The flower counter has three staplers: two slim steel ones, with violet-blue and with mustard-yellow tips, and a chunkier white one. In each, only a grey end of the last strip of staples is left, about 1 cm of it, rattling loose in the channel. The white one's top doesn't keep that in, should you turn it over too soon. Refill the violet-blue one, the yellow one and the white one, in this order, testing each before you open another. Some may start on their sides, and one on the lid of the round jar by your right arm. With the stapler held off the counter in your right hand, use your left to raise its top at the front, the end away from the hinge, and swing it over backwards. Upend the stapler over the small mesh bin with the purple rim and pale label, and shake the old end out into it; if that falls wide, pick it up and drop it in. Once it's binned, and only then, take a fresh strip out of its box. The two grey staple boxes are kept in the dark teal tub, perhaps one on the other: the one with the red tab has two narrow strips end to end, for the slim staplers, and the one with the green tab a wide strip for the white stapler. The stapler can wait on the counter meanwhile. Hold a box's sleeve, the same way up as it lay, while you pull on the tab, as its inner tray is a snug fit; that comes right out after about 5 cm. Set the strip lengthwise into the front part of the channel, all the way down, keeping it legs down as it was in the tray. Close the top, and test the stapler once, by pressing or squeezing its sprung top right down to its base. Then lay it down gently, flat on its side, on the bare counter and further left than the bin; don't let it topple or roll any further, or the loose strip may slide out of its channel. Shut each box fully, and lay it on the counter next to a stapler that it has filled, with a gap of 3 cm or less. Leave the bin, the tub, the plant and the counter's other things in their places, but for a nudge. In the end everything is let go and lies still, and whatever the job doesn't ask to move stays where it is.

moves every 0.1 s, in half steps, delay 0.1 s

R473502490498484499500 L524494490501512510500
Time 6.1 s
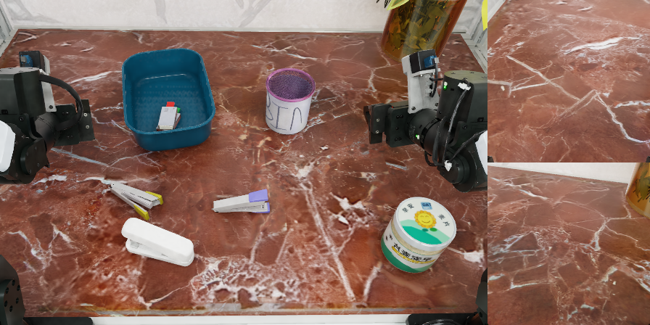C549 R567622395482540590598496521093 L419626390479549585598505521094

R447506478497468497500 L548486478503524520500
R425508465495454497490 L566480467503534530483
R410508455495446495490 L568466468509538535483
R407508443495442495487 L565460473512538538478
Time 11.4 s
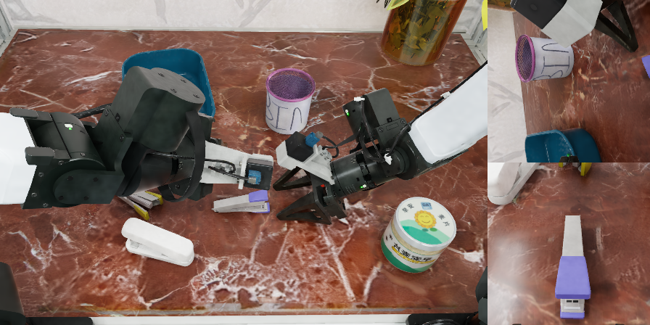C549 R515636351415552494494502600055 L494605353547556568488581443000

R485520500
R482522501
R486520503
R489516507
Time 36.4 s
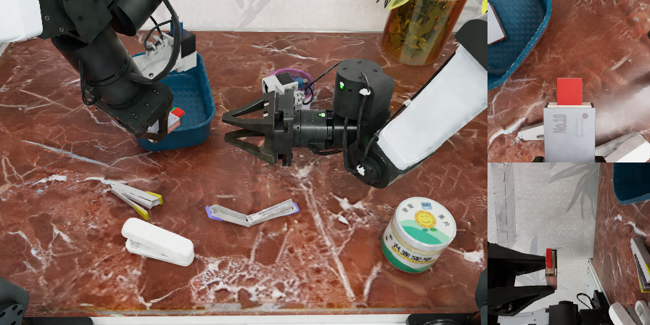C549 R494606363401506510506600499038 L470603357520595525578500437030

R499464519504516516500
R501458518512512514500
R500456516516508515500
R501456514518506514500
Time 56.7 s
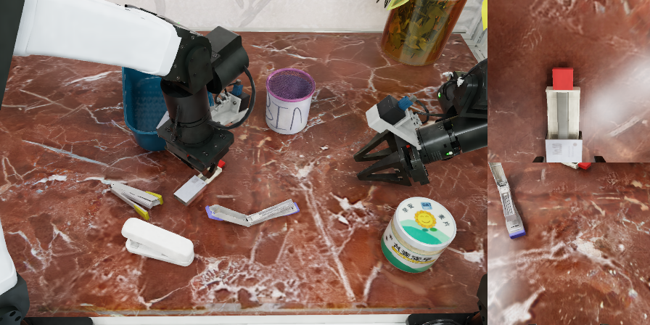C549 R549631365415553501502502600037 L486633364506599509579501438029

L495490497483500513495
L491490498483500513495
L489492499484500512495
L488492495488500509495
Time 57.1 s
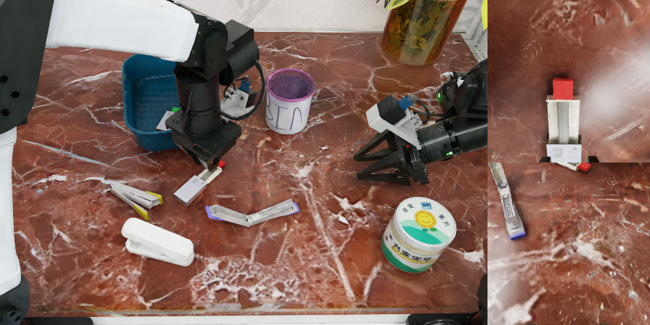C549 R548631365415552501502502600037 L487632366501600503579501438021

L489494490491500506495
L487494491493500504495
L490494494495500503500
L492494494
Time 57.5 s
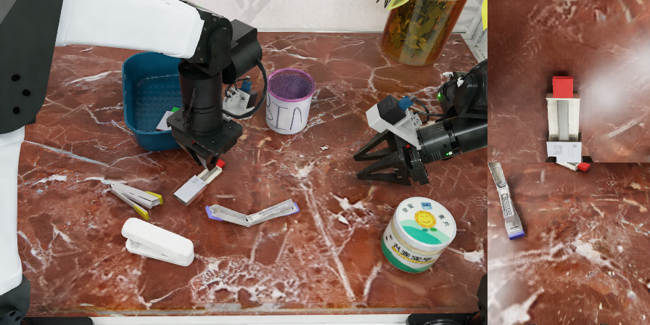C549 R548631365415552501502501600037 L487632365499600501579501438015

L493494496
L496496499
hold
hold
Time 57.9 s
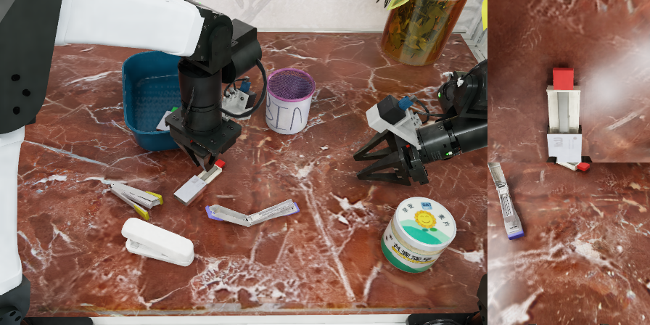C549 R548631365415552502502501600037 L486631364498600499579501438015

hold
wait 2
L507512511
L513522519
L516530523500502500500
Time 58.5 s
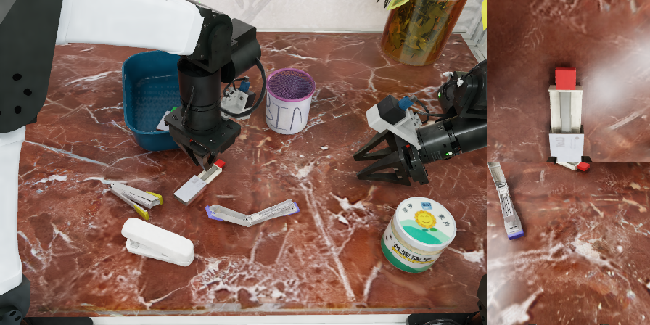C549 R548631365415552502502501600037 L486632365497600498579501438015

L513522517
L513516517
L511510518
L511510518
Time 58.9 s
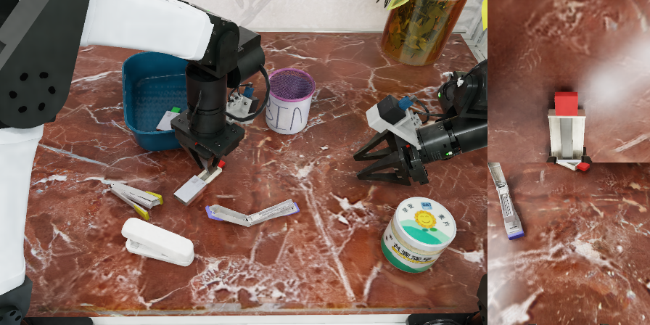C549 R548631365415552502502501600037 L487635367497600497578501438015

L507508513
L506504507
L506508507
L506512507
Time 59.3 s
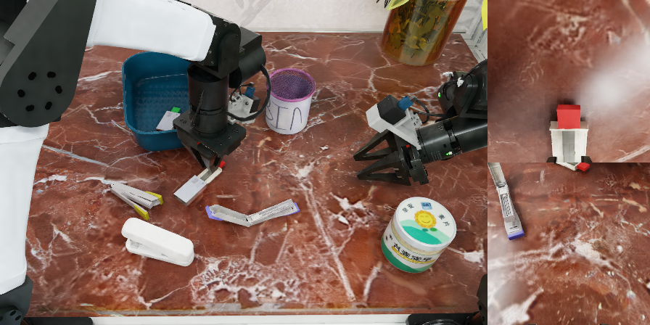C549 R548631365415552502502501600037 L488636368497600498578501438015

L505518505
L503518503
L502518501
L500520498
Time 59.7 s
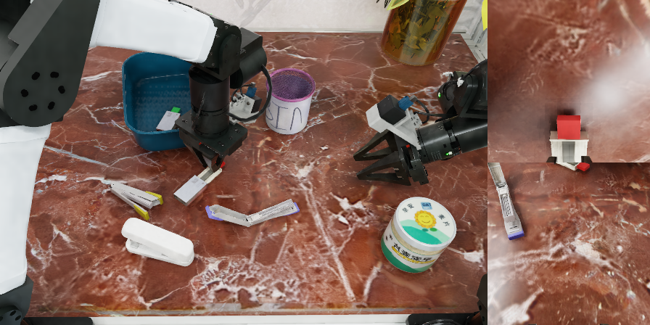C549 R548631365415552502502501600037 L488637369498600499578501438015

L497518497
L497516495
L496514493
L494514493
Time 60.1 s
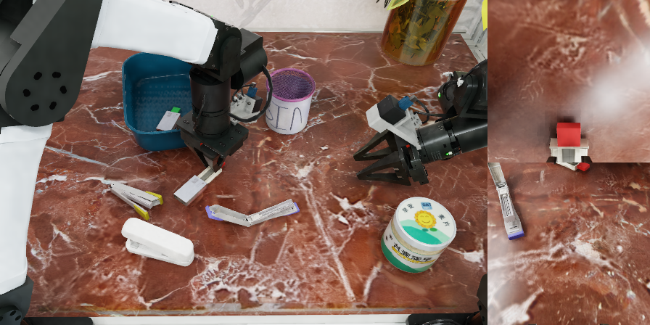C549 R548631365415552502502501600037 L489638370498600499578501438015

L494514493
L494514491
L496512493
L497506497
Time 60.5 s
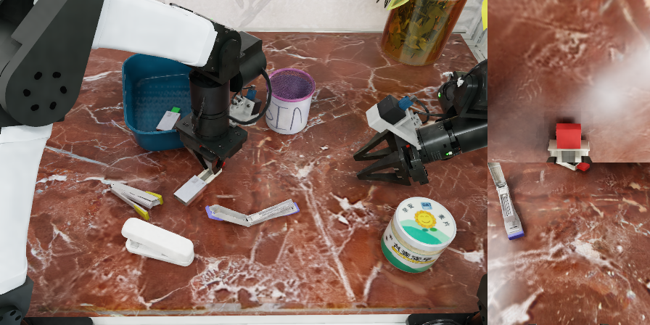C549 R548631365415552502502501600037 L488640369498600499578501438015

hold
hold
hold
hold
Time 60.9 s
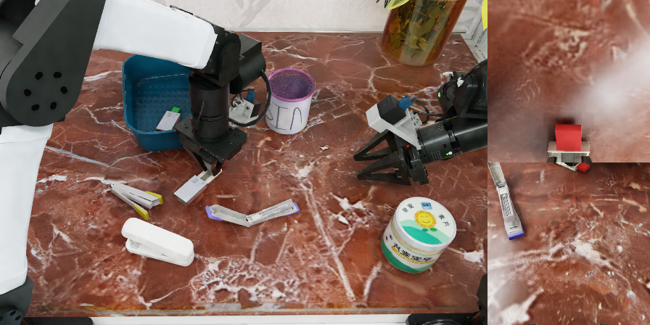C549 R548631365415552502502501600037 L488640369498600499578501438015

L500500500500502500495
L500500500500502500495
L500500500500500500495
L500500500500500500495
L500500500500500500495
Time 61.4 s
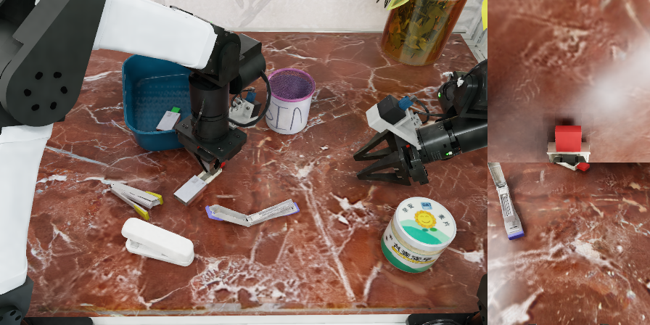C549 R548631365415552502502501600037 L488640369498600499578501437007

L500500500500500500495
L500500500500500500495
L500500500500500500495
L500494500500500500508
L500488500
L500470500
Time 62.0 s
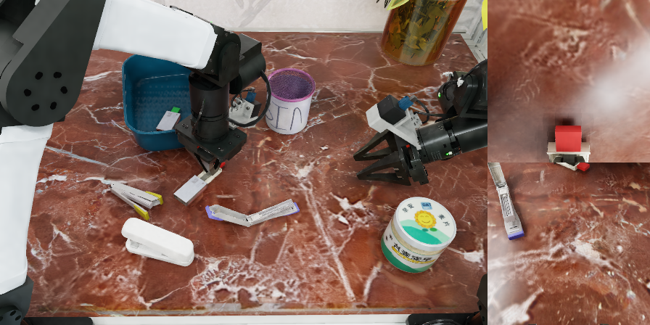C549 R548631365415552502502501600037 L488640369498600499578501437007

L500452500
L502452501
L505456505
L505464505
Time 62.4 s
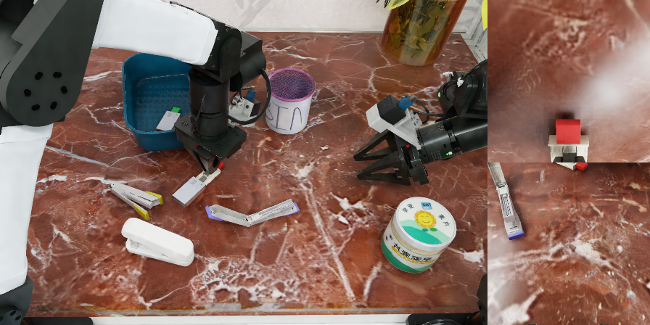C549 R548631365415552502502501600037 L488638368496600497578501437007

L505468505
L506468507505500497500
L508468508507500496500
L508470508507500496500
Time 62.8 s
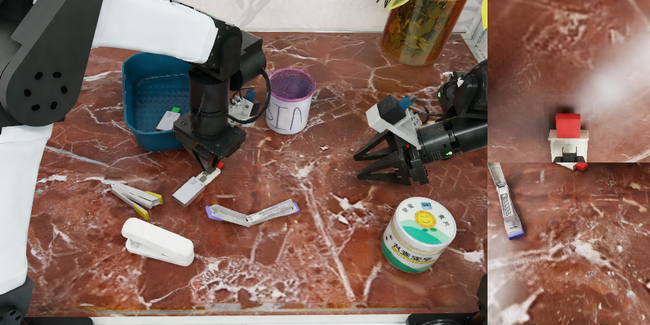C549 R548631365415552502502501600037 L487637368496600496578501437007

L506476507505500497500
L503486503
hold
hold
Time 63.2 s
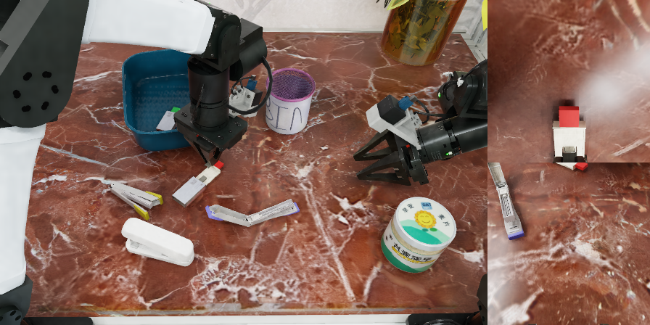C549 R548631365415552502502501600037 L488634369498600499578501437007

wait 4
L522496480503510497500
L544490460504520493500
L557486448506528490500
L568478442507530488500
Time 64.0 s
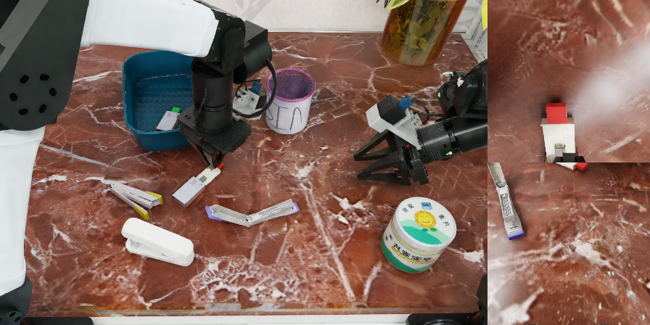C549 R548631365415552502502501600037 L492632364499600500573501432007

L568478444507530488500
L566478442507530488500
L546488460504522491500
L542492463504522491500
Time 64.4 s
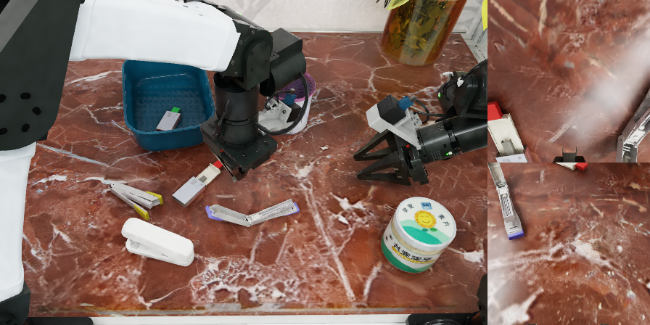C549 R549631365415552502502501600037 L501629357503600504563501423007

L541496465502522491500
L542498463503524489500
L544496462503524489500
L532498473502518491500
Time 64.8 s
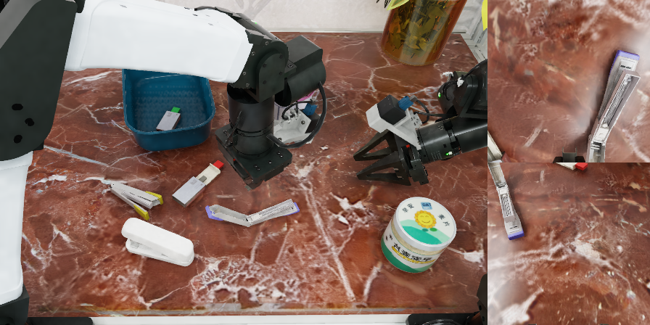C549 R549631365415552502502501600037 L507628352506600506555502417007

L529504484502516491500
L524512488501516489500
L524516488501516489500
L523518486501518489500
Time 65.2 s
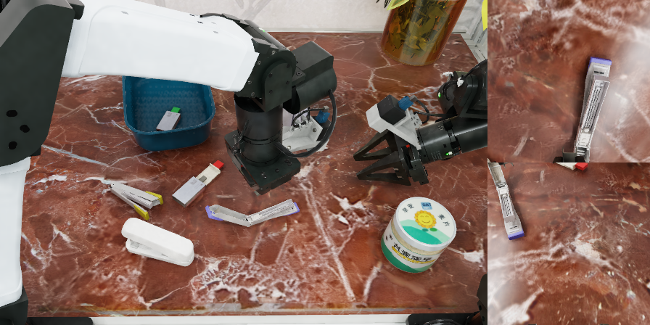C549 R549631365415552502502501600037 L509628349508599507549502413007

L526514487501518489500
L526514489501518489500
L526514487501518489500
L522512488500514492500
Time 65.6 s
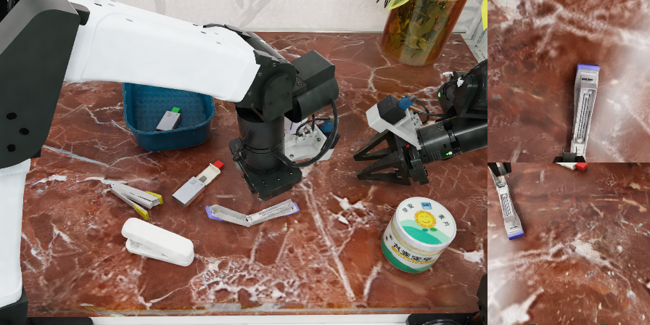C549 R549631365415552502502501600037 L511630348511599508544502410007

L516510490498510492500
L515506492499506494500
L511508493499506494500
L508508492497504495500
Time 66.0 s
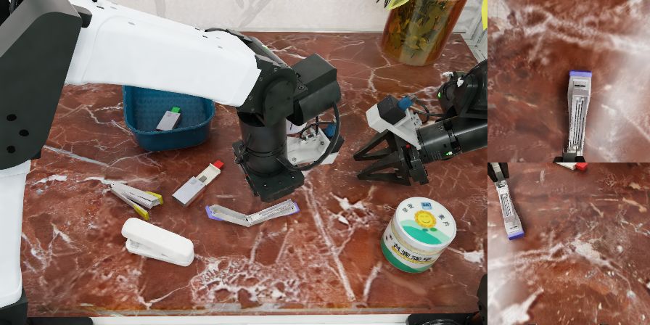C549 R549631365415552502502501600037 L513630348513599508541502409007

L508508492497504495500
L509504494
L507502496
L505502497
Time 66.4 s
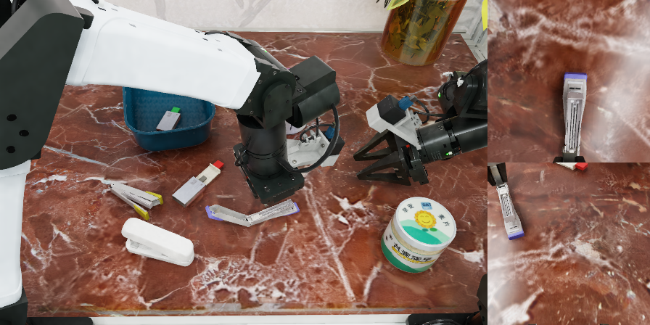C549 R549631365415552502502501600037 L513631347514599507540501408007

hold
hold
hold
hold
